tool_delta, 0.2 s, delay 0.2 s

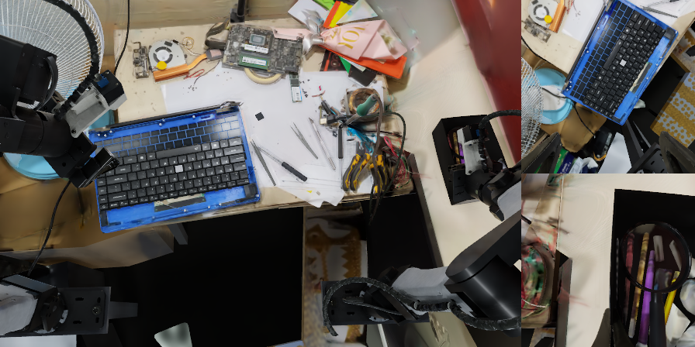R 482 825 282, -4 83 56, 98 -7 18, 2. L -205 635 246, 29 92 27, 68 0 -74, 92. Camera 875, 8 95 30, 100 -9 0

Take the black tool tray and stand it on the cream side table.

R498501494500499500521 L500500500500500500501
